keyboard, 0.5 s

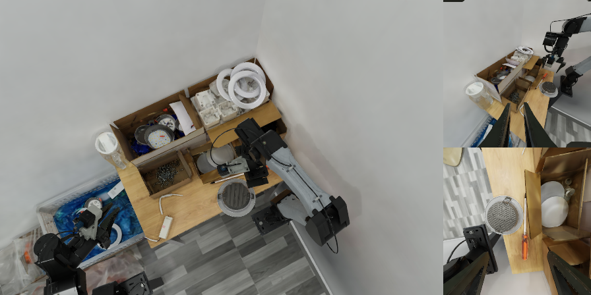R 70 1131 268, -23 97 -9, -29 2 96, 92. L -300 965 123, 53 27 81, 84 -1 -54, 22. Camera 1278, -1 96 29, 100 1 0

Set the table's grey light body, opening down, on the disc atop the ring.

esc
